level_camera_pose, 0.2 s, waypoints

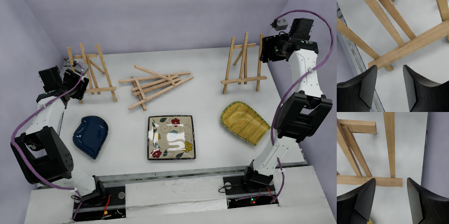R 432 673 635, -6 67 74, 99 -8 15, 50. L -409 744 521, 10 61 79, 87 33 -36, 43. Camera 884, -1 88 47, 100 1 0
R608668409494567574599492515050 L398686380510561579587533464043

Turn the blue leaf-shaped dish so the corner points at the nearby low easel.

R608668409494568573599492515050 L403691371510582557570534438040
